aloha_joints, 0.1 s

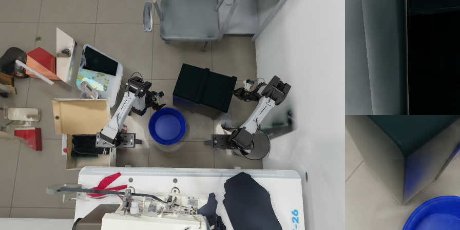R joints 156 182 62 73 25 23, -303 -92 424, -38 64 -66, 85 53 2, 89. L joints 143 178 97 -13 -43 -16, -362 438 425, -37 -58 -73, 24 69 -68, 21. Camera 18 -6 1705, -16 0 -99, -2 100 0
[2.497, 3.103, 1.689, -0.234, -0.757, -0.273, 0.23, 2.716, 3.185, 1.086, 1.277, 0.436, 0.405, 0.96]

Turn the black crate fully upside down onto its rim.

[2.510, 3.103, 1.686, -0.236, -0.743, -0.278, 0.17, 2.716, 3.185, 1.086, 1.277, 0.436, 0.405, 0.97]
